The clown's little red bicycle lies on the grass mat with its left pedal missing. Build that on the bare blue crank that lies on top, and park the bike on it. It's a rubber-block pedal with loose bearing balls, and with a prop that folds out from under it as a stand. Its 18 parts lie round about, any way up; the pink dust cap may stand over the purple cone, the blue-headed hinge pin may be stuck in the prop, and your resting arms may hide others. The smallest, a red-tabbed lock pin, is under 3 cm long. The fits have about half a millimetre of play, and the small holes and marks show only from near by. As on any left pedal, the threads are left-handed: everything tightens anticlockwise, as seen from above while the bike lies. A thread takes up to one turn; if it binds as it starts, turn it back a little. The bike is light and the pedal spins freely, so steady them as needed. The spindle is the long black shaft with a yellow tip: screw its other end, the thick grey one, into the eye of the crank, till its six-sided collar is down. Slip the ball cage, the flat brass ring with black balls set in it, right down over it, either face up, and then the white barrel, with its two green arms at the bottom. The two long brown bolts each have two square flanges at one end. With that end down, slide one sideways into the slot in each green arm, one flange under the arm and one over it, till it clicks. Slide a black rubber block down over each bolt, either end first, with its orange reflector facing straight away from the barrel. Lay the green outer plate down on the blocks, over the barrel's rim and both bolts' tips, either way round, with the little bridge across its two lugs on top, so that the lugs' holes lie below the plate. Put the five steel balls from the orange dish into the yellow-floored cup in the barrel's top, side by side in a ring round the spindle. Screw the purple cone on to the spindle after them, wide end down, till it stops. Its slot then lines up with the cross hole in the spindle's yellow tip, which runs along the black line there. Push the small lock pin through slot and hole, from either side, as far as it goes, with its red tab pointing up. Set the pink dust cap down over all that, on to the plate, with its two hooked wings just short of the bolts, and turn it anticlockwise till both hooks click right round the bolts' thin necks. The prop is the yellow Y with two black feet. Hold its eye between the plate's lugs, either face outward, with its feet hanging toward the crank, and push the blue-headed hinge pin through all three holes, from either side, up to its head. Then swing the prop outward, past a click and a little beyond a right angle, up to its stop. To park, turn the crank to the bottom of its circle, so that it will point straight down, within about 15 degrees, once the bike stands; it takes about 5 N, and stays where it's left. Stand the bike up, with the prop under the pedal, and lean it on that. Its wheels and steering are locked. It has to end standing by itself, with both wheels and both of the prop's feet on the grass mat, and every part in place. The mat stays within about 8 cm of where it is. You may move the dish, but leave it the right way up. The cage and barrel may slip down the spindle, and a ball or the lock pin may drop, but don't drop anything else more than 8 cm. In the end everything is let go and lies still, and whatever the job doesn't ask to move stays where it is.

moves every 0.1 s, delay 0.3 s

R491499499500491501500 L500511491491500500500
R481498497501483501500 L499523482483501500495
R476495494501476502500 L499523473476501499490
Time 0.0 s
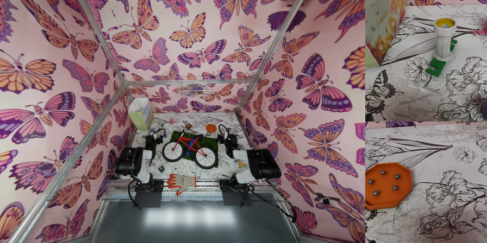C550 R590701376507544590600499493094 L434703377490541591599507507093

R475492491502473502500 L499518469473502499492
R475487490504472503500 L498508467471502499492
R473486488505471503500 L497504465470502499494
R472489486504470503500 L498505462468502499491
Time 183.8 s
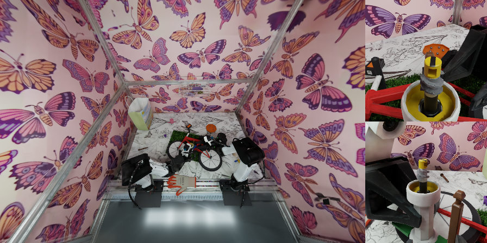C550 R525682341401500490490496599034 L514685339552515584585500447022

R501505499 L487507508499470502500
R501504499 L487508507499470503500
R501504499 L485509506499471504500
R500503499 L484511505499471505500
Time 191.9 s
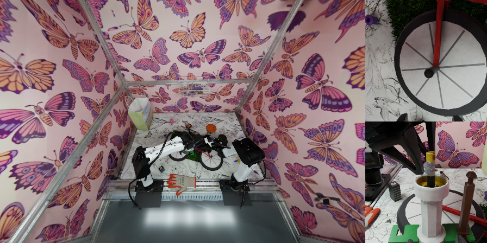C550 R526684339400500493493499600034 L492679337475589539581541458038

L471524519484511508500
L476521516486508506500
L478521513486509506500
L476522513485510505500
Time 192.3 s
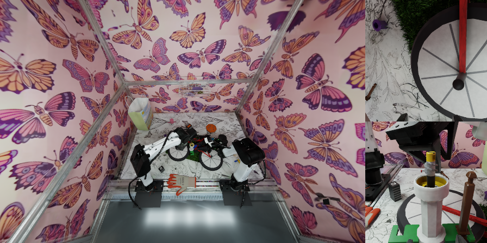C550 R526684339400500493493499600034 L484681344471589534573544448038

L470524515483511505500
L475521512485508504500
L475521510485509503500
L474522508485510502500
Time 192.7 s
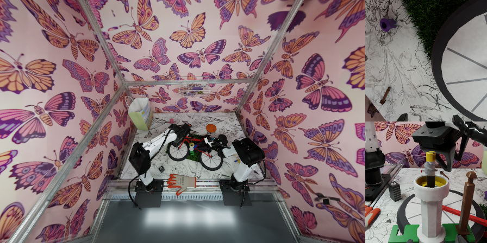C550 R526684339400500493493499600034 L476684350468590530567544440038

L468524509483511502500
L474521507486508501500
L475521506486509500500
L473522504485511499500
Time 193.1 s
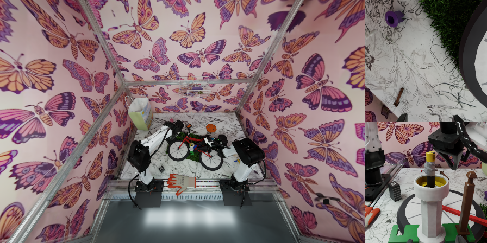C550 R526684339400500493493499600034 L464687356464591522560541431038

L467524504483511499500
L473521503486508498500
L474521501486508498500
L473522498486509497500
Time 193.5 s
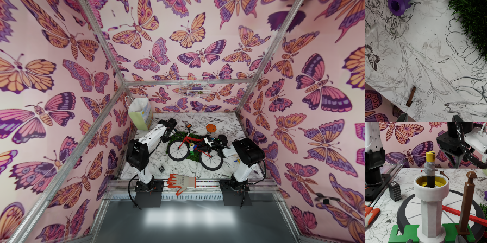C550 R526684339400500493493499600034 L453690359463591516553536423038

L467524497485508496500
L471522497486506496500
L472522495487507495500
L473522493487508494500
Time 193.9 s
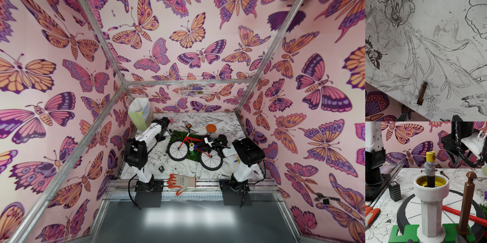C550 R526684339400500493493499600034 L441693361462592510548529417038

L468523490486508493500
L473520492488506494500
L479519492489507493500
L485520491490507493500
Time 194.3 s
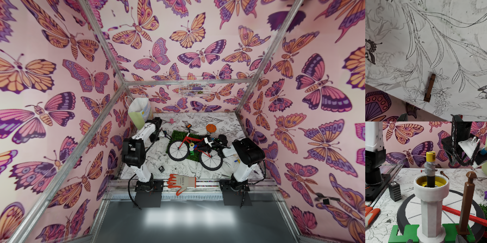C550 R526684339400500493493499600034 L429697360462593503544521413038

L487519490490506493500
L488518490491504493500
L492516492493503493500
L495516493493503493500
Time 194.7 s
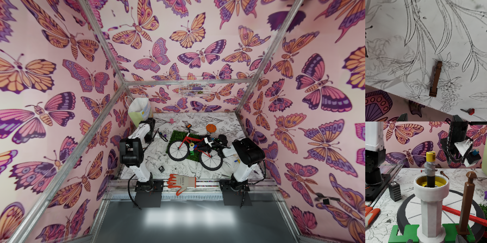C550 R526684339400500493493499600034 L419699359463593499540515409038

L497516493493502493500
L498515494494501493500
L498515493494501493500
L498515493494501493500
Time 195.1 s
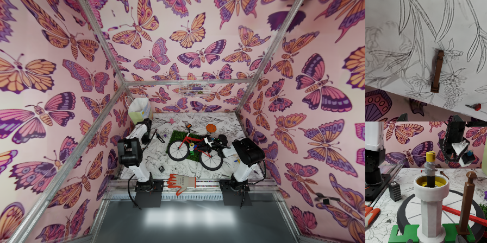C550 R526684339400500493493499600034 L414700357464593497537511408038

L500515493494501493500
L503514494495500493500
L506514495495500494500
L507513495495499494500
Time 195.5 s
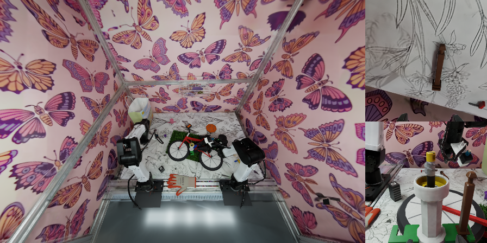C550 R526684339400500493493499600034 L411701357464593496536510407038

L507513495495499494500
L507513495495499494500
L506510495496499494500
L504505496498499496500
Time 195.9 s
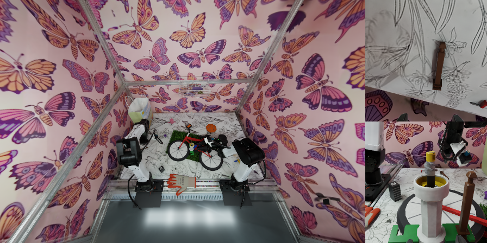C550 R526684339400500493493499600034 L410701356464593496535509407038

L502502496
L501501497
L500500497
hold
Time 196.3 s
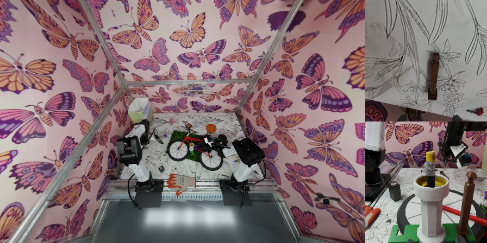C550 R526684339400500493493499600034 L412704356469595493536504407038

hold
hold
hold
hold
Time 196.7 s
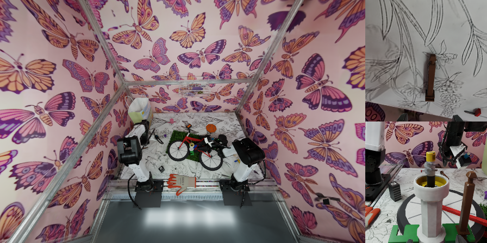C550 R526684339400500493493499600034 L412705355470595492536503407038

hold
L496504504501501500500
L491510507503503500500
L486519503502503500500
L484525500501503500500
L485524500500502500500
L488521502
L491518503501501500500
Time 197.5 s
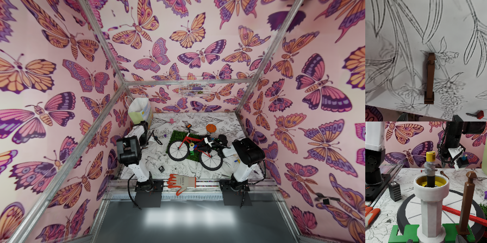C550 R526684339400500493493499600034 L409708354470595491535502406038

L493515503
L495513504
L496512504
L496511504501501500500
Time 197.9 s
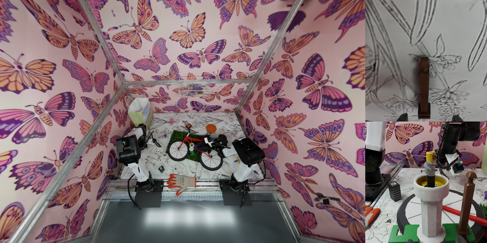C550 R526684339400500493493499600034 L406713351471595489535500406038

L496511504
L496512504
L497511503
L498508504
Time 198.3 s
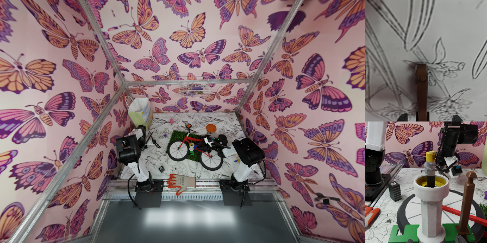C550 R526684339400500493493499600034 L405717351471595489535500406038

L498505505
L499503506
L499503505
L499503504
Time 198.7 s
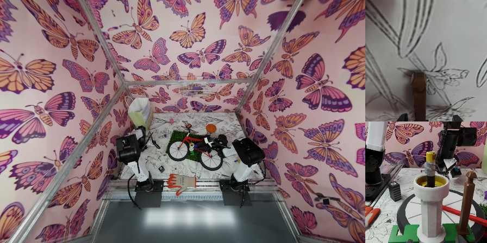C550 R526684339400500493493499600034 L404719350471595489535499406038

L499503504
L499503504
L500502503
L500501502
